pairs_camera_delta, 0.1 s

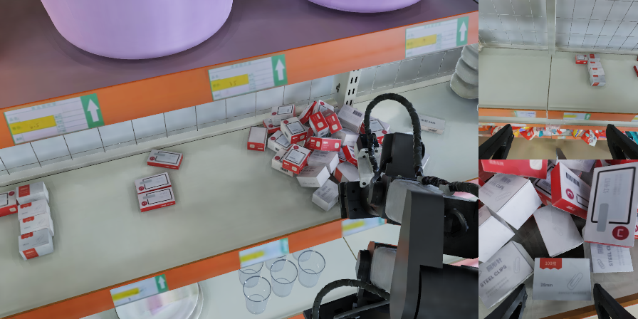R 230 74 903, -7 8 100, 99 -8 7, 68. L -447 179 514, -28 -23 93, 94 -28 21, 93. Camera 737, 0 -68 -73

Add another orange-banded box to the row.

R: position x=+1 y=-3 z=+9 rotation rx=+0.2 ry=+0.8 rz=+0.7 grip=+1 | L: position x=+0 y=+0 z=+0
